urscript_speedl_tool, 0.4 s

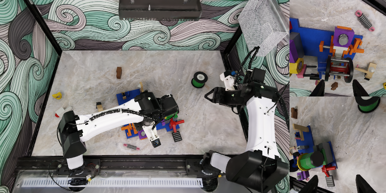R 307 669 359, -41 81 42, 89 45 0, 58. L 0 715 260, -11 97 20, -91 -1 -42, 45. Camera 890, 1 88 48, 100 -1 0

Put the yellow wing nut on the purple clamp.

speedl(in_tool([0.000, 0.000, 0.000, 0.00, 0.00, 0.00]), a=5) # right
rq_move(98) # right
speedl(in_tool([-0.127, -0.023, -0.001, -0.01, 0.02, -0.40]), a=5) # left
rq_move(156) # left
